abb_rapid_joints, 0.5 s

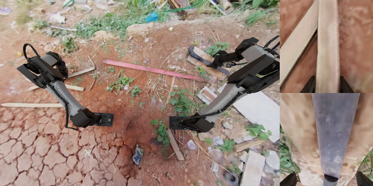R joints -34 153 128 -47 -19 82, 506 -572 98, 43 11 -90, -84 41 -35, 84. L joints 42 165 129 -46 -36 -65, 336 726 7, -31 51 -80, 92 37 -12, 34. Camera 65 11 683, 23 1 -97, 4 -100 0
T_ROB_R: MoveAbsJ [-34.1,152.7,128.2,-47.5,-19.1,81.7], vmax, fine, tool0;
T_ROB_R: g_MoveTo 84.4;
T_ROB_L: MoveAbsJ [41.8,165.4,129.4,-46.1,-36.2,-65.1], vmax, fine, tool0;
T_ROB_L: g_MoveTo 33.7;

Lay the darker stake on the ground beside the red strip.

T_ROB_R: MoveAbsJ [-35.0,124.8,99.9,-48.4,-17.8,81.0], vmax, fine, tool0;
T_ROB_R: g_MoveTo 85.4;
T_ROB_L: MoveAbsJ [40.5,153.0,122.7,-52.9,-35.2,-67.9], vmax, fine, tool0;
T_ROB_L: g_MoveTo 0.0;
